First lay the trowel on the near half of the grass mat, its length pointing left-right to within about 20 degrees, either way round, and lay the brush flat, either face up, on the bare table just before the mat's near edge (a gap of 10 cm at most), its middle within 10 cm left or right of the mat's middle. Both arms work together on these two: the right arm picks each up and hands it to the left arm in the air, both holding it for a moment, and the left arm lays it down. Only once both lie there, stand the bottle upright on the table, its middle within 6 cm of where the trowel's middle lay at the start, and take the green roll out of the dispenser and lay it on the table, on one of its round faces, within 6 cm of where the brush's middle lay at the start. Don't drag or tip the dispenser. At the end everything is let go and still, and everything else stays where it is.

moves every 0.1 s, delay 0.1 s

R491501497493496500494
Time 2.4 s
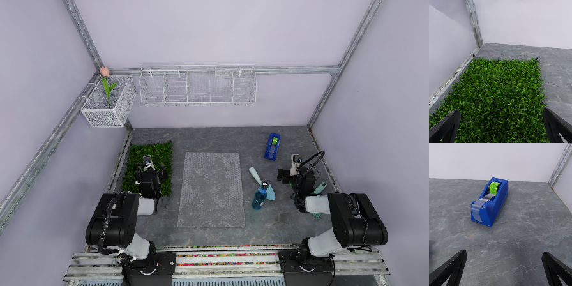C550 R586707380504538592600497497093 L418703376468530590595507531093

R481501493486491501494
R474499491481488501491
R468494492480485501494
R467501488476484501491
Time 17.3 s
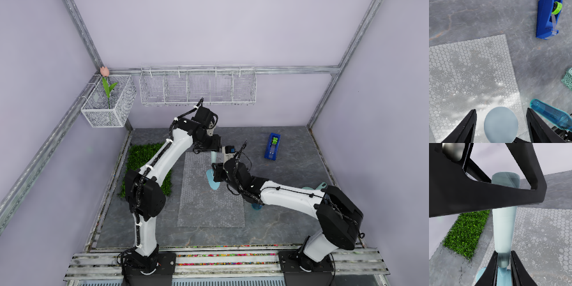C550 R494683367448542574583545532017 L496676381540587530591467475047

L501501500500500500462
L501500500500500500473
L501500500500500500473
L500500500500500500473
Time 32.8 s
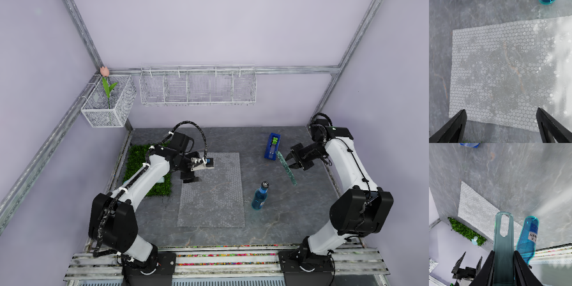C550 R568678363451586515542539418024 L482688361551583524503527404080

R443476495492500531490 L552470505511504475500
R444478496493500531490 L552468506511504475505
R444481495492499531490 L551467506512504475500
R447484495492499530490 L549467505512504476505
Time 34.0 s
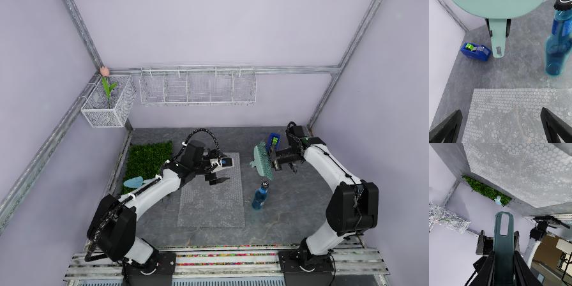C550 R537677363413550506518541411024 L510678360580551533511541409089

R483478492501498512490 L518484502505503490500
R483478492501498512490 L518486501505503491500
R484478492501497512490 L517488501504503491500
R488479491501497510490 L515490501503503493500
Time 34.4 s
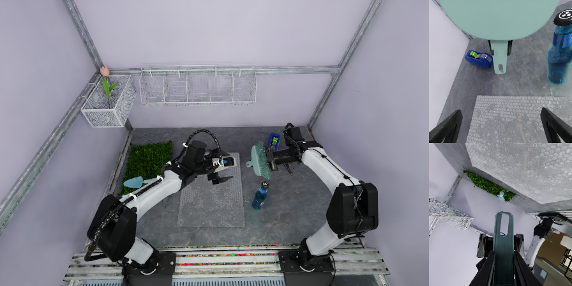C550 R533676363411544506515542410024 L512676360582546533513543411089

R491478492501497508490 L512491502503502494500
R492479491501497507490 L510493502502502495500
R493480490502497506490 L510494502502502495500
R493480490502496506490 L509495502502502496500
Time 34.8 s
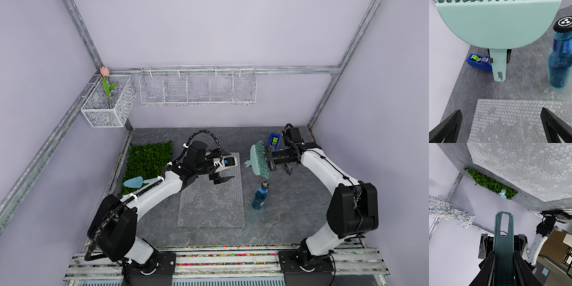C550 R532676363409542507513542410024 L514675360584543534513543411089

R494481489502496506490 L509495502502502496500
R495483491501497505490 L507496501501502497500
R496489493500498504490 L505495501501502497500
R498494496 L503496501
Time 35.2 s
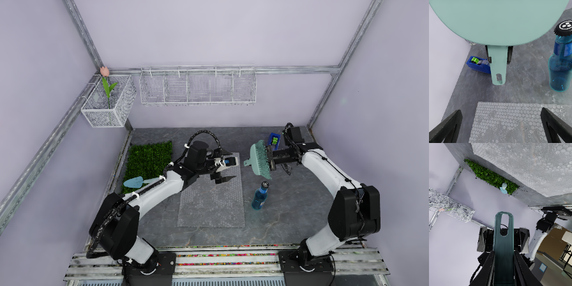C550 R531672361408538505513544411024 L515674360585541533513544411089

L502496501
L500498501
R501502501
R501502501
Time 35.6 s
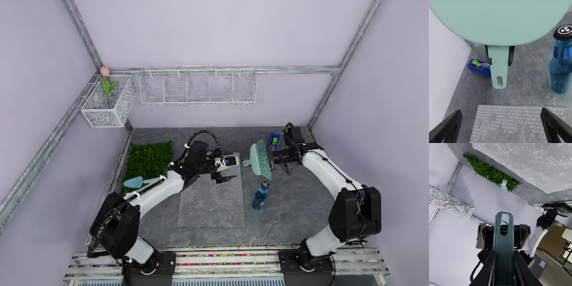C550 R530670360407536504513544411024 L516674360586540532513544411089

R501502501
R501502501
R501502501
R500502501
R501501501
R500501501
R500501501 L511503504501500501500
L520505508501501502500
L523507509
L521507509502500502500
L516505508503499501500
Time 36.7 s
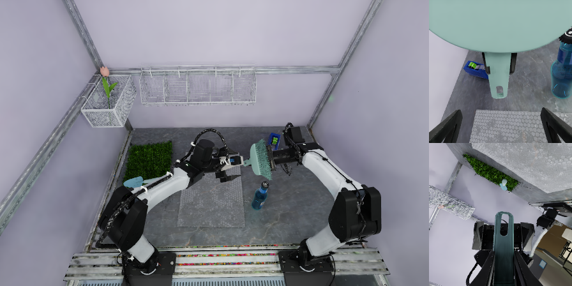C550 R530670360407536504513544411024 L521676362586541530510543410089

L514502509503499501500
L512501508503499500500
L510500507503499500500
L509501506503498500500
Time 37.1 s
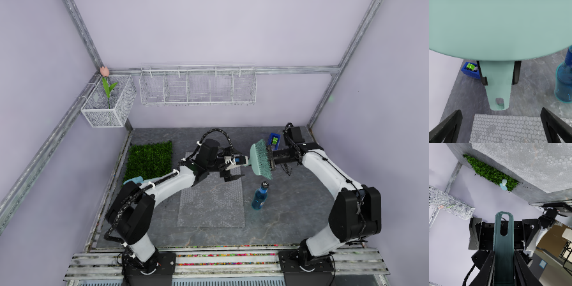C550 R530670360407536504513544411024 L526678364586542529509543410089

L509501506503498500500
L510501506503498500500
L508500506
L506499505
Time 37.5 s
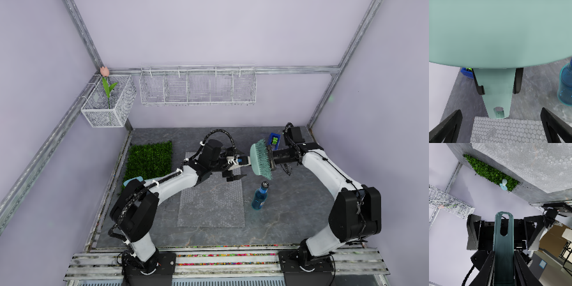C550 R530670360407536504513544411024 L528679364586542529509544411089

L503498504
L502498504
L502498503
L502498503
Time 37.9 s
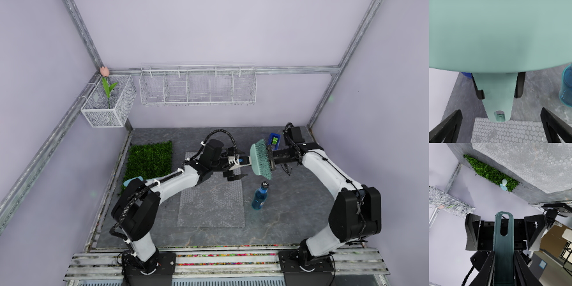C550 R530670360407536504513544411024 L529679365586542530509545411089

L502499502
L501499502500499500460
L500500501500499500460
L500500501500500500460
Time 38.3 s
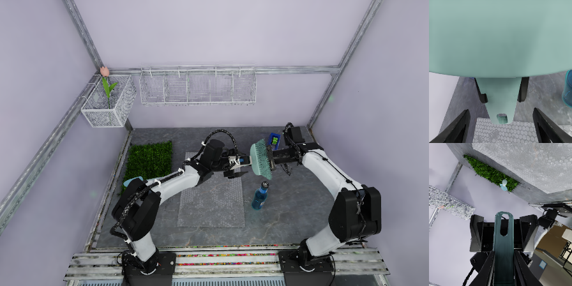C550 R530671361407537504513544411024 L529679366585541531510546412061

L500501500500500500460
L500501499500500500460
L500500500500500500478
L500500500500500500478
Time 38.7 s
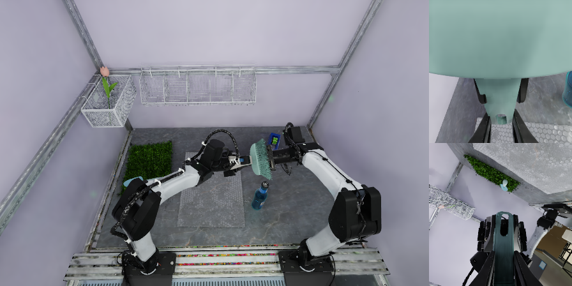C550 R530670361407537505513545411024 L529679366585542531510546412023

L500500500500500500478
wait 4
R500501499499500500537
R500501499499500500537
R500501500499500500530
hold
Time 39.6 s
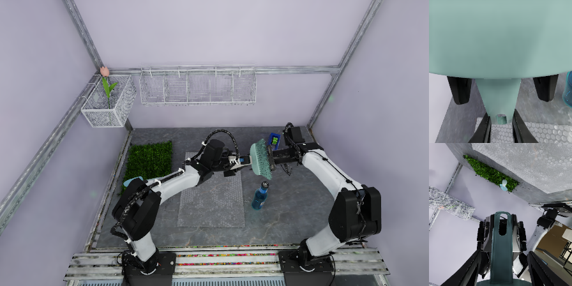C550 R530671360407537504513543411059 L529679366585542532510546412023

hold
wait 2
R509496500
R517493500
R523488499
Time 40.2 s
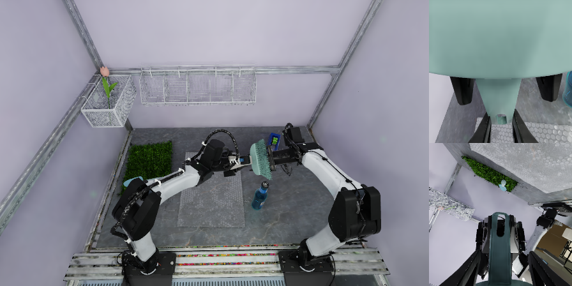C550 R531671360407537504513542410060 L529679366585542532510546412023

R527483498503499501500
R524478492505497500500 L487504503494494500490
R521475486506496499500 L474508507488488500490
R514475483509494497500 L463512509483483500490
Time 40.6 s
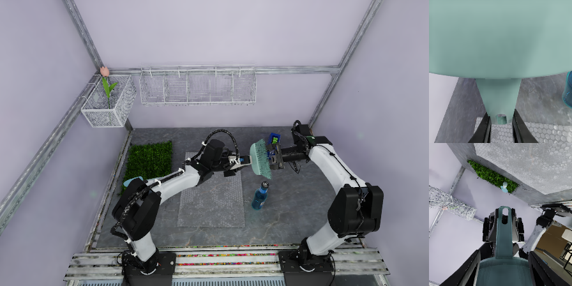C550 R539667361408539506513544411060 L529679366585542532512544411023

R509476482511493495500 L454513510481480500490
R503479482513493493500 L452509509480479500490
R501480483515493491500 L453508507480479500490
R499480483516493490500 L453511505479479500490
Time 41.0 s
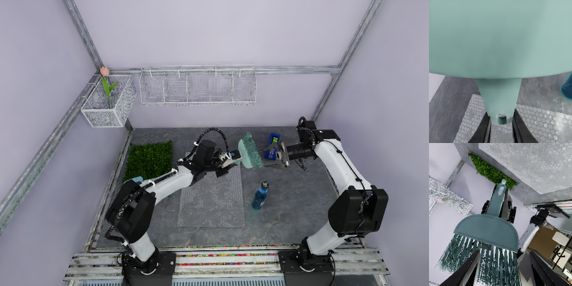C550 R541661358409541504519551416060 L517684370578548539528528408023

R498476482518493490500 L452514503479479500490
R497475481519493490500 L452516501478478501490
R498476481519493490500 L452516500478478501490
R499479481519494489500 L452515499478479501490
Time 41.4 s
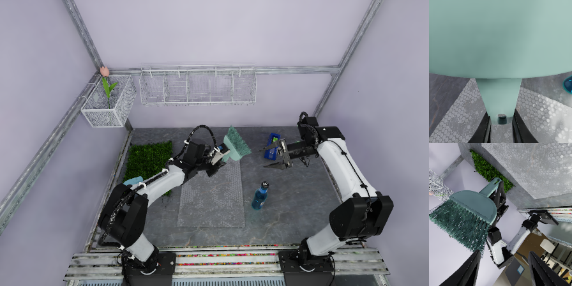C550 R540656355412548504529560425060 L504687373570556545547511413023

R501483482519494489500 L451516497478479500490
R502487482519494489500 L451517495479478500490
R504489483519494489500 L451517492480477499490
R505491484520493489500 L451516490481477498490
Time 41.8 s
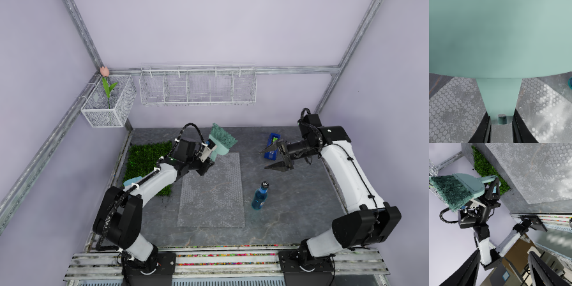C550 R539652350417555506539566436060 L490691374560565547565494424023

R506493485520493489500 L451515490481477498490
R506495485520493490500 L452514488481477498490
R506497485520493490500 L453515486481477498490
R507501486520493489500 L453516482481477498490
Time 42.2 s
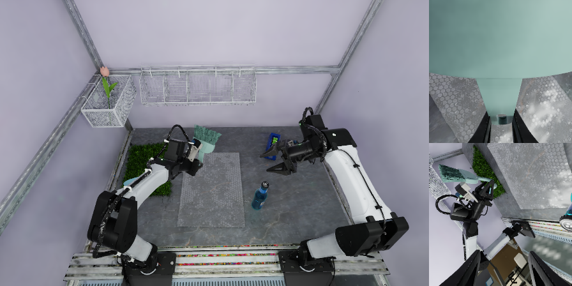C550 R539651346421561510549571449060 L477695373551571548580481444023

R507505487520493489500 L453516479481477498490
R508506490520494489500 L454515476481477498490
R508506491520494489500 L455515474481477498490
R508505493521493489505 L457515472481477497490
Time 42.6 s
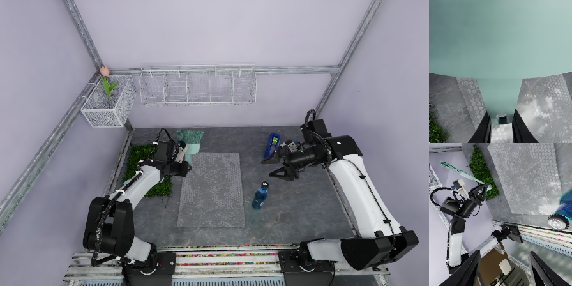C550 R541652341426566514558572463060 L463698370542578547590471468023

R508506494521493489505 L459515471481477497490
R509507494521493490500 L462515469481477497490
R509507495521493490500 L465514468482477497490
R508506495521493490500 L467513466482476497490
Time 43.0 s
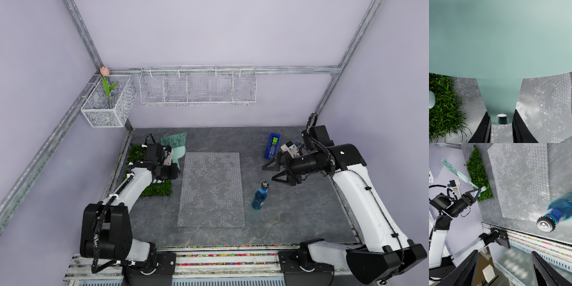C550 R542655338431570519566571477065 L451701365535583543593464495023

R508505496522493489500 L468513466482476497490
R508505497522494489500 L469512464482476497490
R509505498522494489500 L470513463482475497490
R509505499521494490500 L472513460482475497490
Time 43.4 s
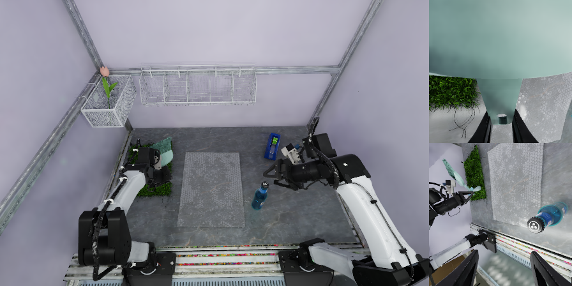C550 R544658334436572525573568493065 L442704358528588539590461522023

R509506499521494490500 L473512459482475497490
R508506499521494490500 L475512458481476497490
R508505499522494490500 L476512457481476496490
R508504500522494490500 L478512455481476496490
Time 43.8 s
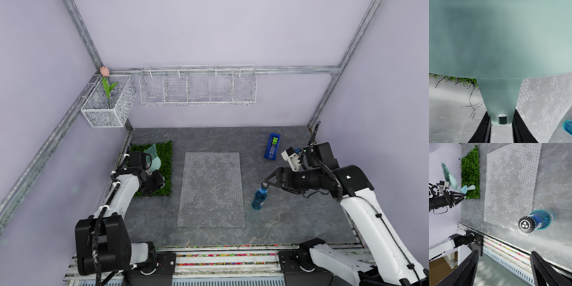C550 R545661331440574532579561507065 L434705350523591533579463548023

R508504501522494490500 L480512453480475496490
R508504502522494490500 L484510454481475496490
R508504503522494490500 L486510454481475496490
R508503503522494490500 L488510453481475496490
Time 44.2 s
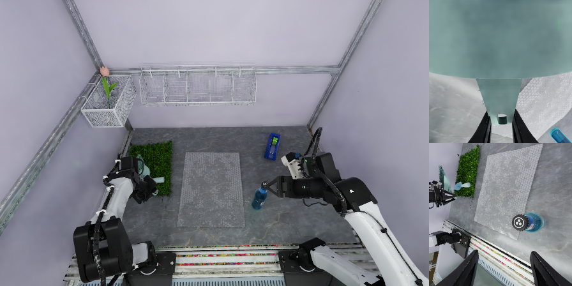C550 R547664329444573539583552522065 L428707342520594526563467571023

R508503503522494490500 L489509453480475496490
R508503502522495490500 L491508452480475496490
R508503502522495490500 L493508451480475496490
R508502503522495490500 L494507450480475496490
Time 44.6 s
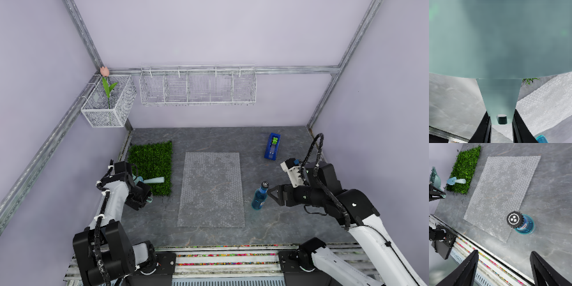C550 R548668326447571546585540535065 L424708334519596520541474587023

R508501504522496490500 L496507448480475495490
R508501504522496491505 L496508449479475495490
R508502504521496491505 L498510448479475495490
R509501505521496491500 L500514451481479495490
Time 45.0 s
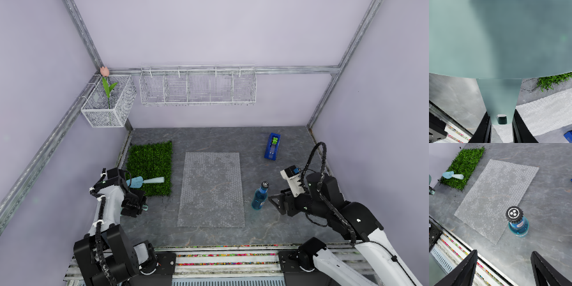C550 R550670324449568553584527547068 L421709325519597513517484597023

R508498505520497492500 L501516455483483496490
R506496506518497493500 L503515461486488496490
R505495506515498495500 L504514469489493497490
R505495507514499496500 L505513474491497498490
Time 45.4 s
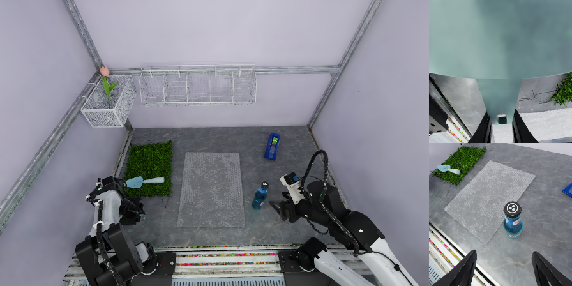C550 R551673322451565559583514554069 L420713317520598506499494600023

R504495506512500497500 L505513479492499499490
R504494505512500498500 L504512481493499499490
R503493506511500498500 L504512482493499499490
R504494506511500498500 L504513481493499499490
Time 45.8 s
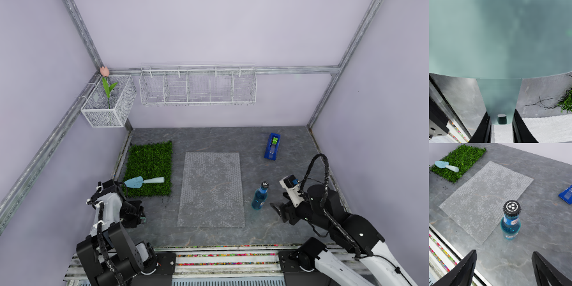C550 R552674322452563561582508557069 L420716316520598505498495600023

R503494505511500498500 L504513481493500498490
R503493505509501499500 L504510481493500498490
R502492506508501500500 L504507482493500498490
R503491507507502501500 L505504482493500499490
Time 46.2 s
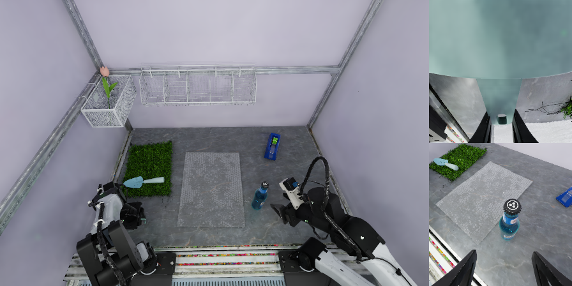C550 R552674322452562563581503558069 L420718315520598506497495600023

R502491507507502501500 L506504482493501498490
R502492506507502501500 L507504481492501498490
R502493505506502501500 L507504481492501498490
R501495504504501501500 L506503482493500498490
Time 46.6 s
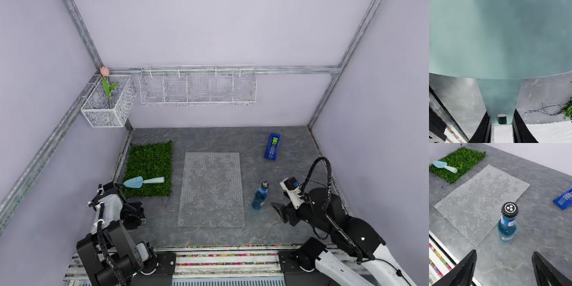C550 R553673323453559565582502558069 L420719315520598505497496600023

R500497502 L505501486495500498490
L503500491497500499490
L502499496
hold
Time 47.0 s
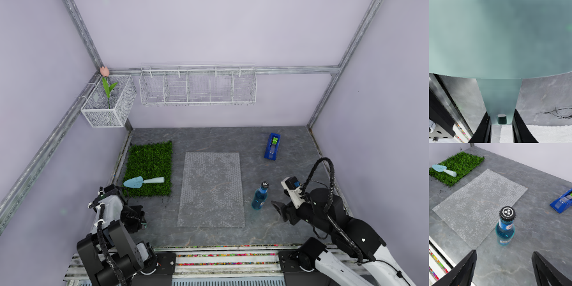C550 R553672323453557567582500557069 L421720311522598500497501600023

hold
hold
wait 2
R495508509 L500508499
R490516519 L499515497
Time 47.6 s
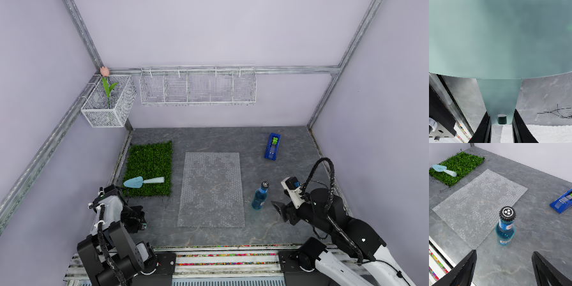C550 R553672324453557567582500557069 L421720310522598499497501600023

R486521527 L499518498
R481521530 L496517502
R480514528 L495514505
R481508526503498503500 L495513506
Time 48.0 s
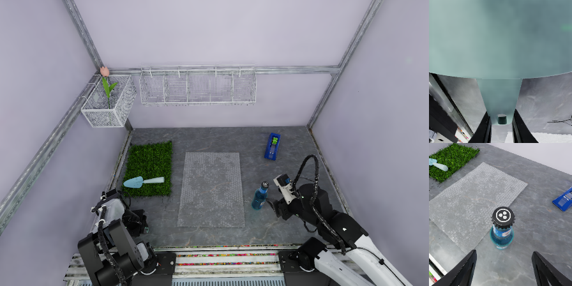C550 R550681330455560566583500556069 L422724308523597498497503600023

R483504523503499503500 L495509506
R483505522503499503500 L496505506
R488502515503499503500 L496503505
R492499509502499502500 L497502504
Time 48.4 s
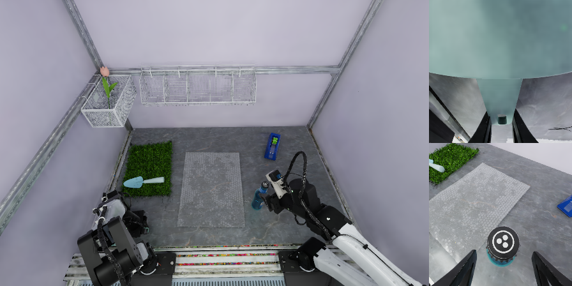C550 R546685337455560566582500557069 L422727308522598499497502600023

R495495504502499502500 L497502503501500500528
R496496503 L497502503500500500528
R497496502 L498501502500500500523
R497497501 L499500502
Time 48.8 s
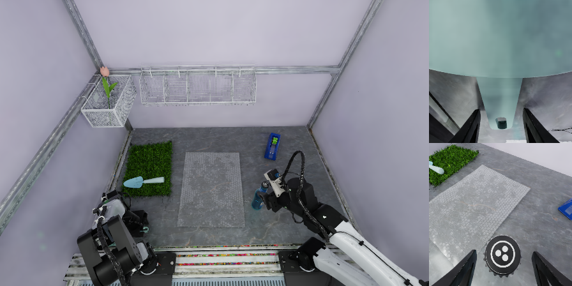C550 R545685338454558567582500557069 L421727309522598499497502600048

R497498500 L499499502
R498498500 L499499502
L499484502
L499469503
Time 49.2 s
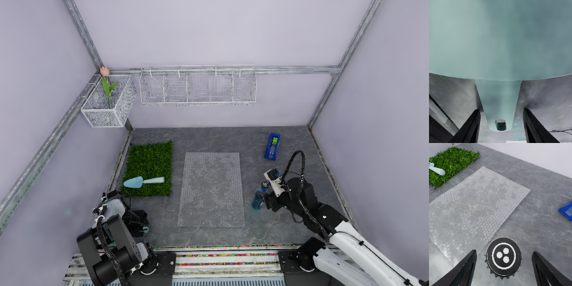C550 R544685339453558567582500557069 L421727309522598499497502600049

L500463502
R499498500 L502459500
R500497500 L506462494496500498500
R500497501 L507463493496500497500
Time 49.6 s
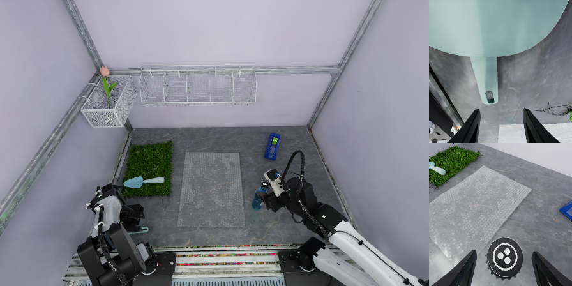C550 R544685338453558567582500557069 L419717312519598503497498600049

R500498501 L507474493496500497500
R500498500 L508478492496500497500
L508481493496500497500
L506479496
